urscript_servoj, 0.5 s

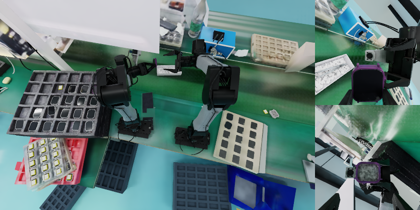R joints 9 105 69 -21 -71 85, 359 52 179, 2 96 -26, -79 -15 -60, 72. L joints 21 92 29 40 74 -28, 341 124 156, 58 -81 -12, -47 -44 77, 41. Camera -120 14 765, 34 6 -94, 17 -98 0
servoj([0.1642, 1.8350, 1.1970, -0.3651, -1.2460, 1.4914]) # right
rq_move(61) # right
servoj([0.3589, 1.6030, 0.4976, 0.6931, 1.2919, -0.4883]) # left
rq_move(145) # left

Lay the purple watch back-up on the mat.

servoj([0.2133, 1.8486, 1.1584, -0.2137, -1.2261, 1.6014]) # right
servoj([0.3589, 1.6023, 0.4975, 0.6820, 1.2935, -0.4850]) # left
rq_move(158) # left
